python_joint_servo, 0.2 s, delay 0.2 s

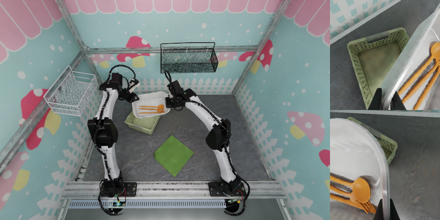R joints 34 130 133 -58 0 23, 473 17 186, 47 33 -82, 26 -94 -22, 5. L joints 2 122 125 -65 31 34, 506 232 210, 40 -50 -76, -67 -73 13, 12. Camera -123 44 884, 62 0 -79, 0 -100 0
right.servo_j([0.598, 2.266, 2.322, -1.005, -0.001, 0.396])
right.gripper.move(0.005)
left.servo_j([0.027, 2.132, 2.180, -1.140, 0.549, 0.588])
left.gripper.move(0.012)

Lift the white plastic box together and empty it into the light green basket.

right.servo_j([0.609, 2.360, 2.369, -0.718, 0.006, 0.267])
right.gripper.move(0.000)
left.servo_j([0.088, 1.994, 1.972, -0.806, 0.499, 0.578])
left.gripper.move(0.000)
